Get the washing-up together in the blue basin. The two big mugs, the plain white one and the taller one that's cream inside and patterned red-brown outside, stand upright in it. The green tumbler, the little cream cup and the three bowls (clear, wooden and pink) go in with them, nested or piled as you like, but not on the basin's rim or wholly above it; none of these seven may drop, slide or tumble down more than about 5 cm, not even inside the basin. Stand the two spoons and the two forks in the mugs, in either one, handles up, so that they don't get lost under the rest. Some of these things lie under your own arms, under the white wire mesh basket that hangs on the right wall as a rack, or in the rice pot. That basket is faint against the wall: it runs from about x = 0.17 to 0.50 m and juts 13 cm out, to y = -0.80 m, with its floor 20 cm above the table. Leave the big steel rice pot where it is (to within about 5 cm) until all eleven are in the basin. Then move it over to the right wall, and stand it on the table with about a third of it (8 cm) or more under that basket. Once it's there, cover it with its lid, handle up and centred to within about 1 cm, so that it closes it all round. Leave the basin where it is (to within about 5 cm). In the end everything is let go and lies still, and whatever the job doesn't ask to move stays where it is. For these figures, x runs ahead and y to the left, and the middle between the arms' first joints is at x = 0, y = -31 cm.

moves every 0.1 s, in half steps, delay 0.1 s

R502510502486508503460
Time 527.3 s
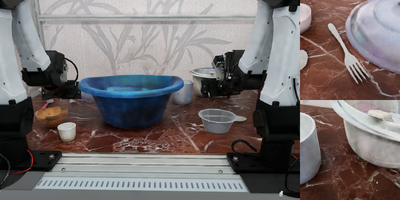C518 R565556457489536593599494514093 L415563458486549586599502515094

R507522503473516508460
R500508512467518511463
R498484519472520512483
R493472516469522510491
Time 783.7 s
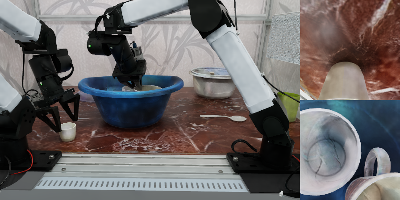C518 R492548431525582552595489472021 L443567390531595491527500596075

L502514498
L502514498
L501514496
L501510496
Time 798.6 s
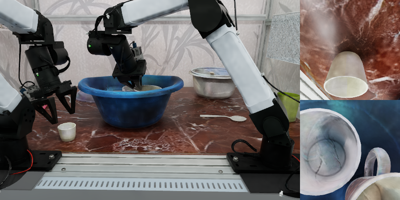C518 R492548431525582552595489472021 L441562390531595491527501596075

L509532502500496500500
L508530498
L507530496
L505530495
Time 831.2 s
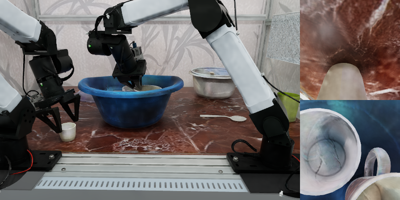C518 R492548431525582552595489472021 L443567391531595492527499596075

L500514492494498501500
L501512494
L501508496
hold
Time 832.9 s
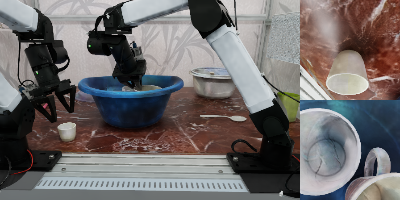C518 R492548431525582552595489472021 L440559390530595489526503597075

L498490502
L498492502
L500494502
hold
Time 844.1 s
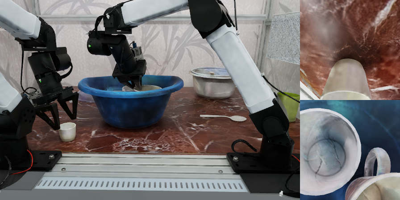C518 R492548431525582552595489472021 L441562391531595491524501597075

L491470494
L494484489496506501500
L495488495
L496488499
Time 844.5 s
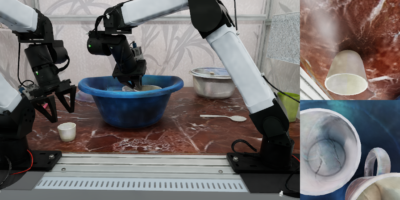C518 R492548431525582552595489472021 L441560390531595490525502597075

L496488503
L498490502
L500494500
hold
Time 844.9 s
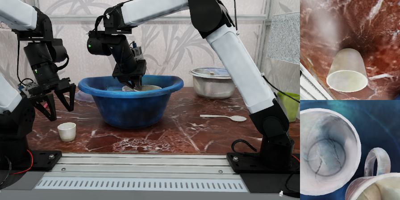C518 R492548431525582552595489472021 L440558390531595490526502596075

hold
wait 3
L505516503502498500500
L509530504
L513542505504496499500
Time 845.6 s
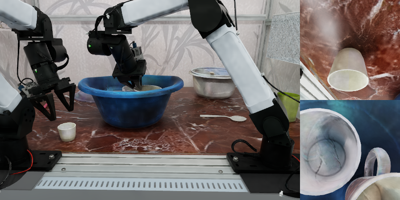C518 R492548431525582552595489472021 L440559391531595491527501596075

L513542503
L511538502
L509532502
L508532498500498500500
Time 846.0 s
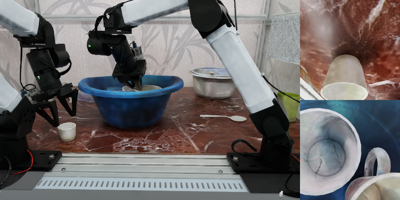C518 R492548431525582552595489472021 L442564391531595492526500596075

L507530496
L507528494
L507530494498498500500
L505526495
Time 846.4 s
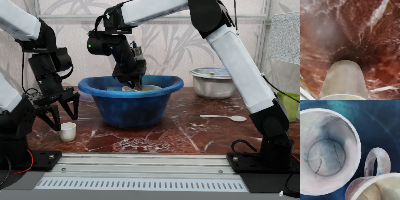C518 R492548431525582552595489472021 L443566390531595492527500596075

L503520495
L503516495
L501514496
L501514494
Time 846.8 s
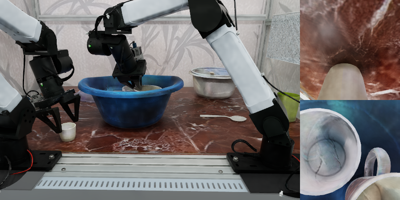C518 R492548431525582552595489472021 L443567390531595492527500596075

L501512494
L501510494
L502506498
hold
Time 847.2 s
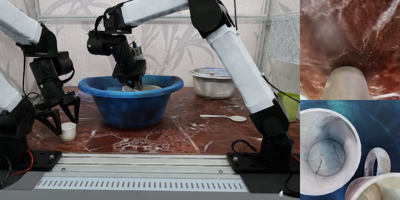C518 R492548431525582552595489472021 L443569390531595491526501597075

hold
hold
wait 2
L491476496496502501500
L484454493496504501500
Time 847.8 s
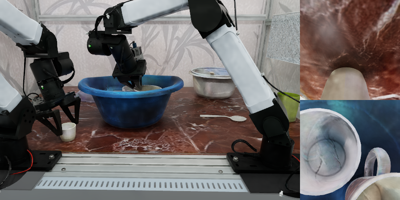C518 R492548431525582552595489472021 L443569389531595491526501597075

L482434500498504500500
L480426510502502500500
L486446503
L491468494
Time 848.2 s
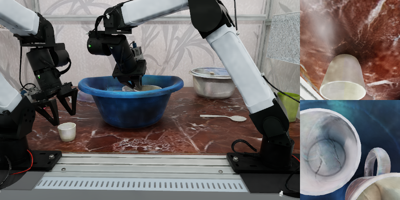C518 R492548431525582552595489472021 L441560392531595492524500597075

L496486489
L497488495
L498488498
L498488500
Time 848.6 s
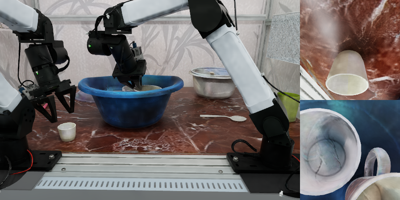C518 R492548431525582552595489472021 L441560390530595489525503597075

L498488502
L499492504
L498496502
hold
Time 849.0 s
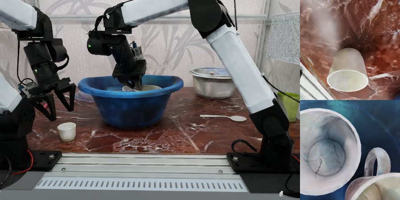C518 R492548431525582552595489472021 L440558390531595490527502596075

hold
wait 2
L507516503
L511530504502498500500
L513542503
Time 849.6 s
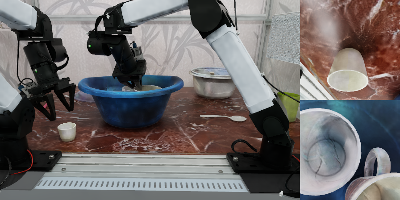C518 R492548431525582552595489472021 L440559391531595491527501596075

L513542502502496500500
L511538502
L509532502500496500500
L508532498
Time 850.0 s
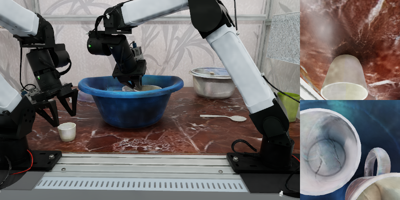C518 R492548431525582552595489472021 L442563391531595492527500596075

L507530494
L507532493
L507532493
L505526495496498501500
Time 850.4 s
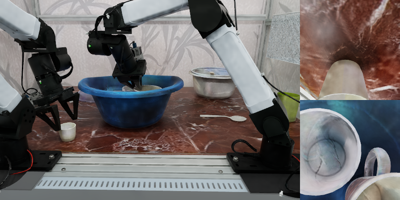C518 R492548431525582552595489472021 L443566390531595492527499596075

L505520495
L503516495
L503514493
L501514494
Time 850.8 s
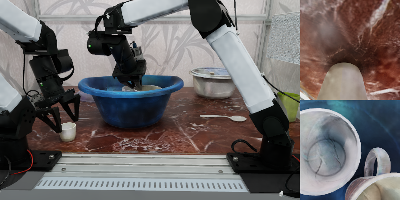C518 R492548431525582552595489472021 L443567391531595492527499596075

L500514492
L501512494
L501508496
L502504500
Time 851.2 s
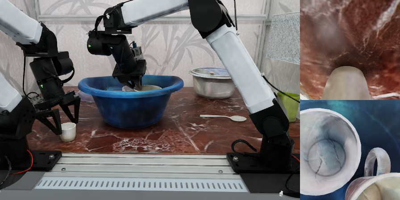C518 R492548431525582552595489472021 L443569390530595491526501596075

hold
hold
hold
hold
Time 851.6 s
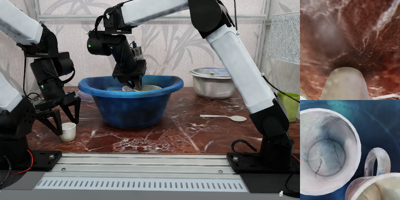C518 R492548431525582552595489472021 L443569390531595491526501597075

L491478496498502500500
L484454493496504501500
L480434500498502500500
L480424510504502499500
L486446503
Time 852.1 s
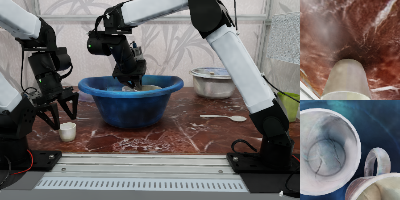C518 R492548431525582552595489472021 L441562391531595491524501597075

L492470491
L496486489
L497488495
L498488498
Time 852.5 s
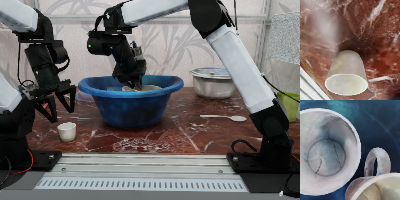C518 R492548431525582552595489472021 L441560390531595490525502597075

L498488500
L498488502
L499490504
L498496502
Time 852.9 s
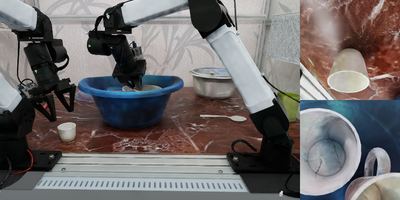C518 R492548431525582552595489472021 L440558390531595490527501596075

hold
hold
hold
hold
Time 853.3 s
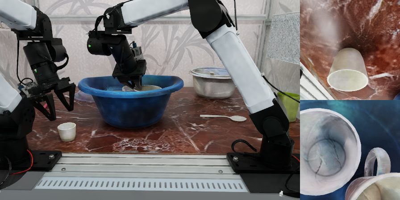C518 R492548431525582552595489472021 L440558390531595490527501596075

L507518503
L511532504502498500500
L513542503
L513542502500496498500
L511534504
L509532502
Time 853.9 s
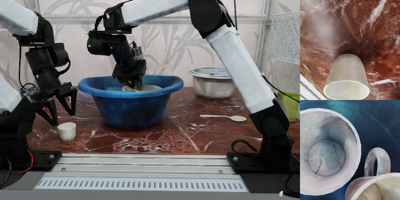C518 R492548431525582552595489472021 L441563390531595492527500596075

L510530498
L509530496
L509528496496498501500
L509528494
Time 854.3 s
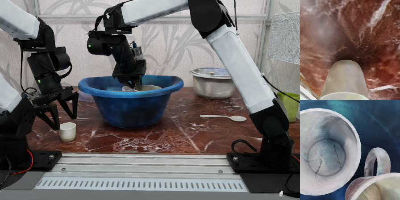C518 R492548431525582552595489472021 L442566390531595492527499596075

L507526494
L505520495
L504516497
L501514496
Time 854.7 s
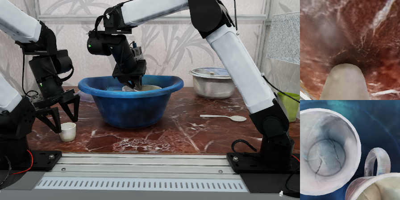C518 R492548431525582552595489472021 L443567390531595492527500596075

L501514496
L501514494
L501510496
L502506498
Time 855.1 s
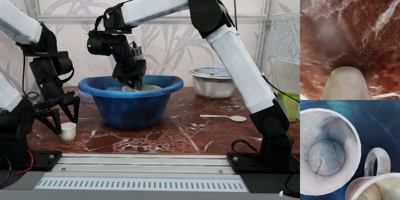C518 R492548431525582552595489472021 L443569390530595491526501597075

hold
hold
hold
hold
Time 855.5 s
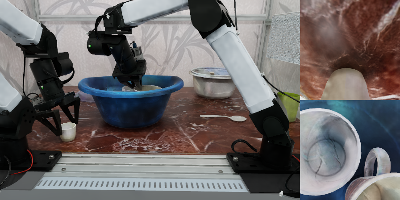C518 R492548431525582552595489472021 L443569390531595491525501597075

L493476495498502500500
L484454493496504501500
L482434500498504500500
L480424510504502499500
L486446503
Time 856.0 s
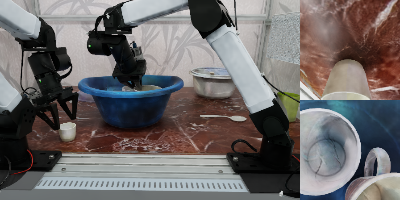C518 R492548431525582552595489472021 L441562391531595491525501597075

L491470494
L494486489
L494488493
L496488499
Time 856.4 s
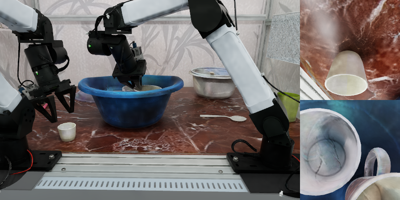C518 R492548431525582552595489472021 L440560390531595490525502597075

L496488501
L498488502
L498492502
L500496502
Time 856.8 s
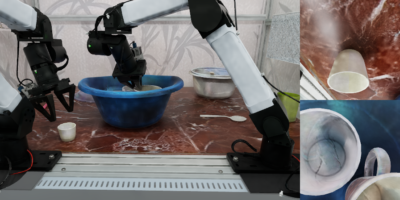C518 R492548431525582552595489472021 L440558390531595490526501596075

hold
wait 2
L507516503
L511530504502498500500
L513542505
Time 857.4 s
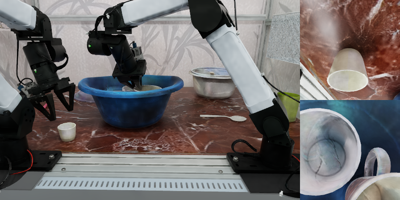C518 R492548431525582552595489472021 L440559391531595491527500596075

L513542502
L511538502
L509532502
L507532496
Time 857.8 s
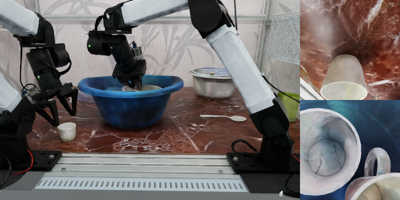C518 R492548431525582552595489472021 L442563391531595492527500596075

L507530494
L507530494496498501500
L507530494
L505526495
